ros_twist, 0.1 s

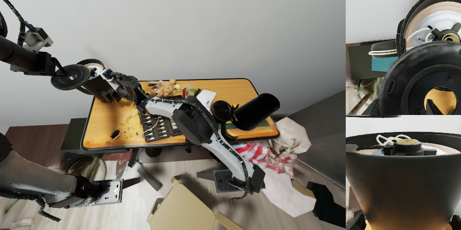R 452 279 114, 47 88 -5, 88 -48 0, 93. L 413 397 229, 37 -3 -93, -10 -99 -1, 49. Camera 55 4 562, 44 -7 -90, -8 -100 4

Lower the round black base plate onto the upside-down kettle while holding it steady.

right_twist: {linear: {x: 0.000, y: 0.000, z: 0.000}, angular: {x: 0.00, y: 0.00, z: 0.00}}
right_gripper: {position: 0.093}
left_twist: {linear: {x: 0.014, y: 0.004, z: -0.004}, angular: {x: -0.02, y: -0.04, z: -0.04}}
left_gripper: {position: 0.006}
